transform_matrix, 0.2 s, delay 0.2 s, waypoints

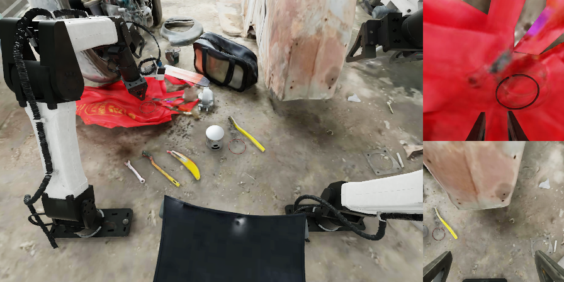R 272 -358 312, 47 0 -88, -2 -100 -1, 93. L 437 250 46, 2 -3 -100, -86 -51 0, 25. Camera -94 4 560, 53 -2 -84, -2 -100 1
right matrix: 0.884 -0.020 0.468 0.272 -0.022 -1.000 0.000 -0.358 0.468 -0.010 -0.884 0.312; gripper: 0.093
left matrix: 0.505 -0.863 0.019 0.437 -0.862 -0.506 -0.027 0.250 0.033 -0.003 -0.999 0.046; gripper: 0.025

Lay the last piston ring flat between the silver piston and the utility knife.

right matrix: 0.883 -0.021 0.469 0.272 -0.023 -1.000 -0.001 -0.359 0.468 -0.010 -0.883 0.311; gripper: 0.094
left matrix: 0.498 -0.867 0.024 0.440 -0.866 -0.499 -0.047 0.246 0.052 0.003 -0.999 0.044; gripper: 0.026
